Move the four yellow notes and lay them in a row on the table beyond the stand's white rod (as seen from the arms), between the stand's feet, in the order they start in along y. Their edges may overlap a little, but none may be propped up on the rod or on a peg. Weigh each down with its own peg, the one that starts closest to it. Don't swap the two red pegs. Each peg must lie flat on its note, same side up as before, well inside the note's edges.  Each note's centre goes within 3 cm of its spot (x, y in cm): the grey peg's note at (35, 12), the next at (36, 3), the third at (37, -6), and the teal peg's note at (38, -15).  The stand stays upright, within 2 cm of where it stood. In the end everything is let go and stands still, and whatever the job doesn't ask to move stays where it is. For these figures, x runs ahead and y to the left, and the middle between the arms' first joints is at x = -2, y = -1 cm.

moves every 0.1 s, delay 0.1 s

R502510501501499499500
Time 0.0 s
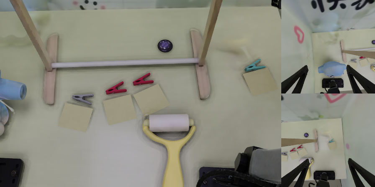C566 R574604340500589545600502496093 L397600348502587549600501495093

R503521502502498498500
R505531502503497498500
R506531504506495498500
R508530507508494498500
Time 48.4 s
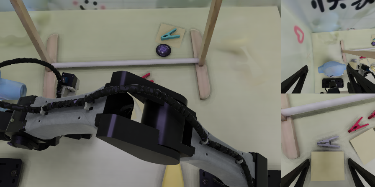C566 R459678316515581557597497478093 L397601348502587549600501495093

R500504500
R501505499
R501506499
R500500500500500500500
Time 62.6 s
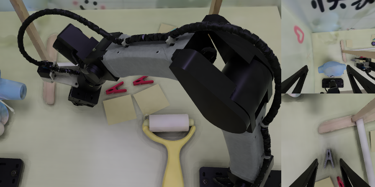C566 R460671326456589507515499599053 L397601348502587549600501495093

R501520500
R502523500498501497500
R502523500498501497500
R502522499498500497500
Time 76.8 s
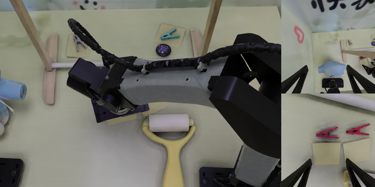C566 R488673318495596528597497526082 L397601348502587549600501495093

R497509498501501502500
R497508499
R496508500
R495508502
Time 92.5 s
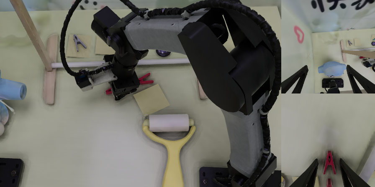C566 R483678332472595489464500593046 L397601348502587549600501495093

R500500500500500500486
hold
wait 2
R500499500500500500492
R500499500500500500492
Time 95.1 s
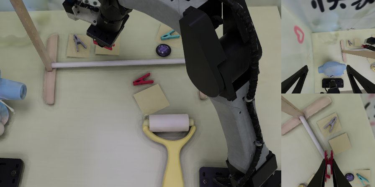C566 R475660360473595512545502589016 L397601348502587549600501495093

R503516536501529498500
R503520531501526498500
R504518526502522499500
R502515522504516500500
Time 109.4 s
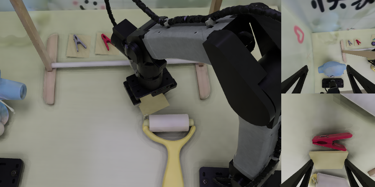C566 R507678327502600496590500544075 L397601348502587549600501495093

R500490500
R500481500
R500473502500508500500
R497467506501515501500
R497467509502522501500
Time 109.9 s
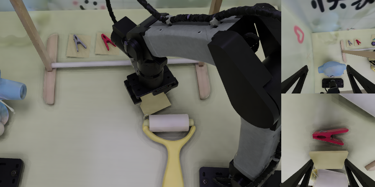C566 R508674326503600495591499541075 L397601348502587549600501495093

R499469509501526500500
R499472512500528500500
R500473515499530500500
R500477520499531500500
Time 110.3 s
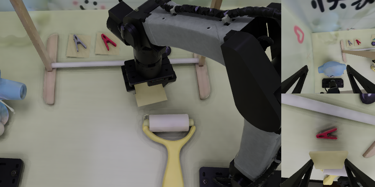C566 R505664329501600496598500517075 L397601348502587549600501495093

R500481522499531499500
R500490523498531499500
R500498524497531498500
R501503525496531498500
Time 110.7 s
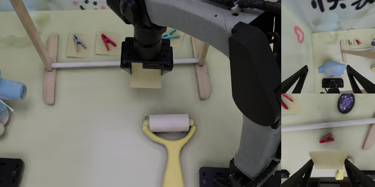C566 R504658336498600497600501492075 L397601348502587549600501495093

R500504526497530498500
R499504527498530499500
R499504528498530499500
R499504529498530499500
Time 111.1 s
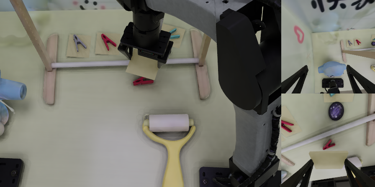C566 R503658344498600496592500462075 L397601348502587549600501495093

R499505529498531499500
R500505528498531499500
R500505527497531499500
R500506528497531499500
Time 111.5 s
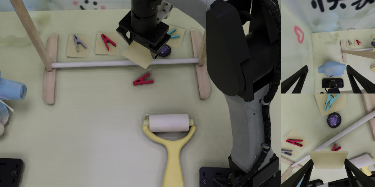C566 R502657352497600497580501440075 L397601348502587549600501495093

R500506528497531499500
R501508527497530499500
R502509526497530498500
R502513525497530498500
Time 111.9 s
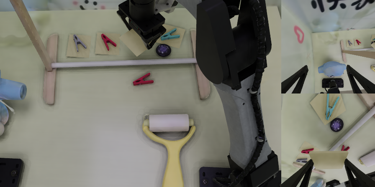C566 R500657361495600498560501420075 L397601348502587549600501495093

R502516525497531498500
R503520523496531498500
R504523522497531499500
R504529519497529499500
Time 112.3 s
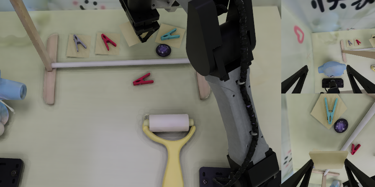C566 R499660369494600499536501407075 L397601348502587549600501495093

R504533516497526499500
R501529515499520499500
R501528513500513500500
R501525511501508500500
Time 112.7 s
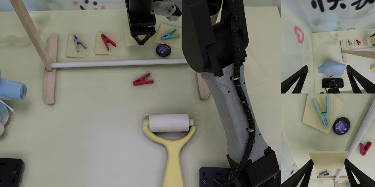C566 R499666372495600497515498401075 L397601348502587549600501495093

R503525508500505499500
R504525506499504499500
R504523505499503499500
R505525504499503499500
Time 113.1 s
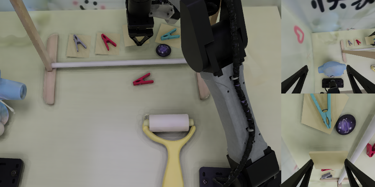C566 R498669373494600499512500401075 L397601348502587549600501495093

R505525504499502499500
R505524504
R504521505
R504519505
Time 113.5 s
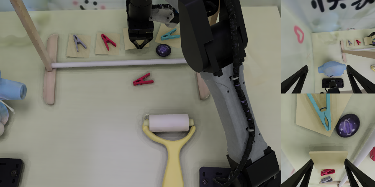C566 R498673373494600499511499401075 L397601348502587549600501495093

R504516505
R505515504499502498500
R505515503498502498500
R505515502498502498500
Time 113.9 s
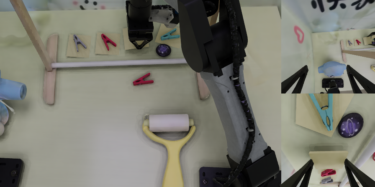C566 R498673373494600499511500401075 L397601348502587549600501495093

R506515503498502498500
R505512503
R504506503
R501500503
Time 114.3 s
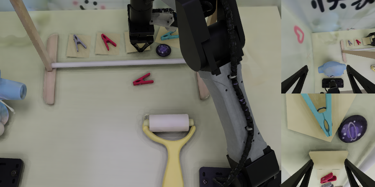C566 R499677373495600497510497401075 L397601348502587549600501495093

R500498503
R499498502
R499498502
R500498501
hold
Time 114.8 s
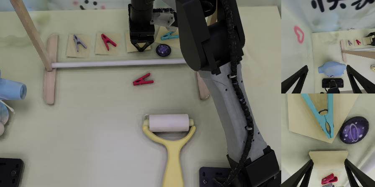C566 R500677374495600497509498400075 L397601348502587549600501495093

hold
hold
R499499499500500500514
R500499500500500500514
R500499500500500500509
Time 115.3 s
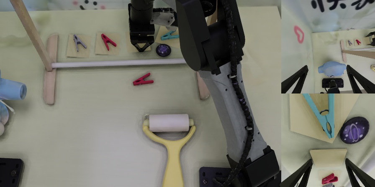C566 R500677374495600498509498400084 L397601348502587549600501495093

R499499500
R499499500
R500500499
R500492500
R500484500
R500471498500499499500
R501462495499498498500
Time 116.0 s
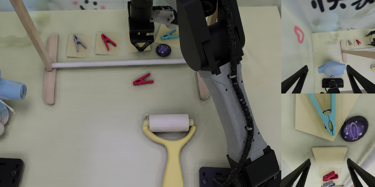C566 R499675375495600499509500400088 L397601348502587549600501495093

R504459479498495496495
R506459465498492494495
R506470453497490493494
R503472453499490495494
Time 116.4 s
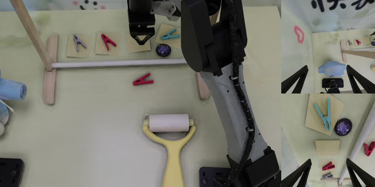C566 R500666371498600498512498401083 L397601348502587549600501495093

R503479457501490496494
R504487460502491496494
R503493462503491497494
R501495463504491497494
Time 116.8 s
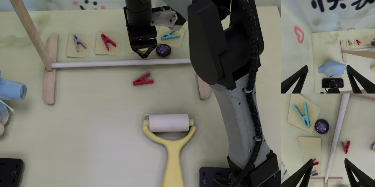C566 R501662356505600495520495402075 L397601348502587549600501495093

R499500466505491498494
R499503471505492499494
R499504480505493500494
R499507489505495500494
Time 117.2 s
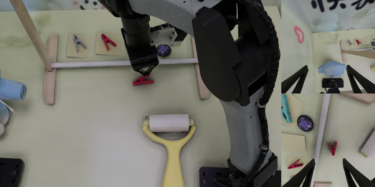C566 R502665343510599497529494405065 L397601348502587549600501495093

R499507495505496501494
R499507496504497501494
R499505496504497501494
R499502496504497501494
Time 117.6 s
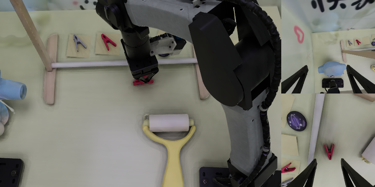C566 R502669341511599498531495405058 L397601348502587549600501495093

R499501496504497501494
R499500496503497501494
R499500496503497501494
R500500496503497501494
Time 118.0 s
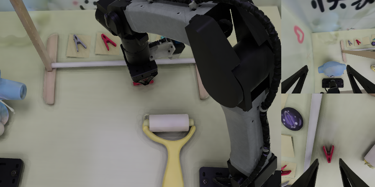C566 R502672340511599500533496406048 L397601348502587549600501495093

R500498496502497501494
R500495498502498501500
R500493499502498501500
R500493498502498501500
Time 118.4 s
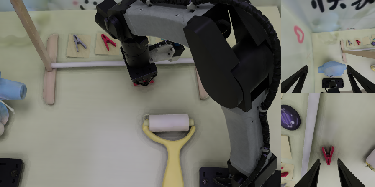C566 R502673339511599500533496406043 L397601348502587549600501495093

R500493498502498501500
R500493498502498501500
R500494498
R500496499
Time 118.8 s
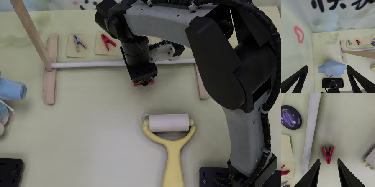C566 R502672339511599501533498406043 L397601348502587549600501495093

hold
hold
hold
hold
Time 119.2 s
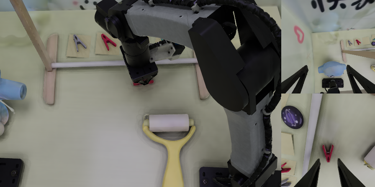C566 R502671339510599502535498406043 L397601348502587549600501495093

hold
R501506499
R501510500
R501512500500499500500
R500512501
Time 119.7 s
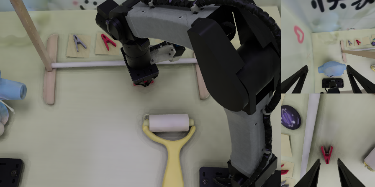C566 R502673339511599502535498406043 L397601348502587549600501495093

R499510502
R499510502
R499511502
R500514500
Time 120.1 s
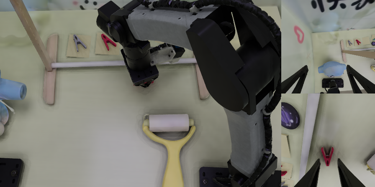C566 R502674339510600503536499407043 L397601348502587549600501495093

R501514500
R501512500
R501510500
R501510499
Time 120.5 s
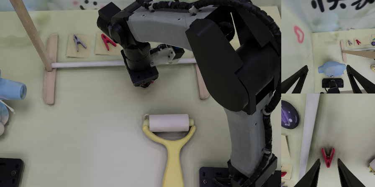C566 R502675339509600504536501407043 L397601348502587549600501495093

R502510499
R502510499
R502509499
R502507499
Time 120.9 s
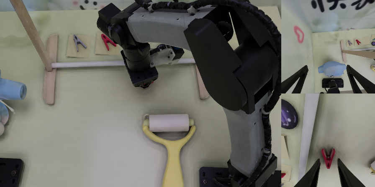C566 R502677339509600503536500407043 L397601348502587549600501495093

R501503500
hold
hold
hold
R500500500500500500482
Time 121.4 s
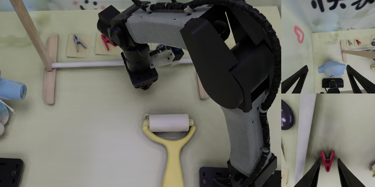C566 R502678339510599502536499407043 L397601348502587549600501495093

R500500500500500500482
R500500500500500500491
hold
hold
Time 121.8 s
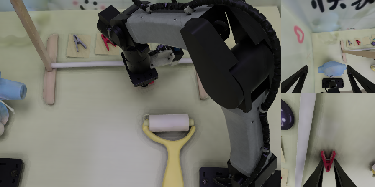C566 R502678339510599502536499407026 L397601348502587549600501495093

hold
R500500500500500500492
R500500500500500500492
R500500500500500500488
R500500500500500500491
R500491500500500500494
